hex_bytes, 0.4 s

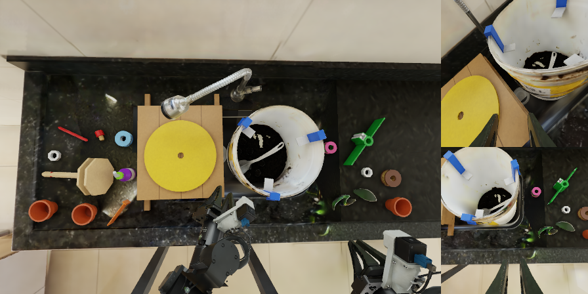R 313 432 -169, 0 82 57, 100 0 0, 16. L 46 558 -76, 30 56 77, 75 37 -55, 37. Camera 692, 6 99 8, 100 -6 0

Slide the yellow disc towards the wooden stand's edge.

800800800800800800D536B75DD8DD63D5BEA4999B
